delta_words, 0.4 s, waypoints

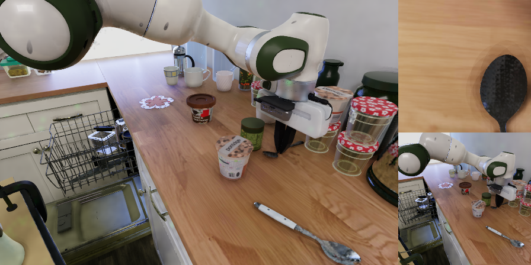R 229 369 521, 0 100 0, -53 0 85, 8. Camera 384, -1 51 86, 100 2 0

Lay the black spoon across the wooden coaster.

R left 9 up 35 away 5 close 4
